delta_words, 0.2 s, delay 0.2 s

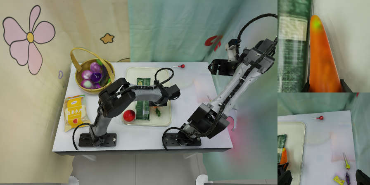R 384 570 454, -8 79 61, 100 9 1, 93. L 120 861 424, -3 92 38, 100 1 5, 40. Camera 902, 2 87 49, 100 -2 0

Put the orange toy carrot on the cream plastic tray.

R right 0 tipaway 0 open 1 L right 5 down 11 away 2 tipnear 1 cw 1 open 15
